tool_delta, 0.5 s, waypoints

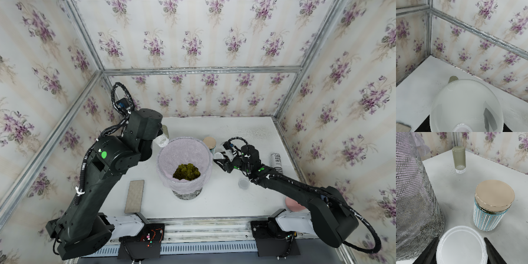R 110 714 432, -72 42 55, 63 7 78, 49. L -182 410 393, -21 37 91, 89 -32 34, 49. Camera 878, 0 77 64, 100 0 0

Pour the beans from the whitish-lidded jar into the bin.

R443496500492479500482 L514505565497501508482
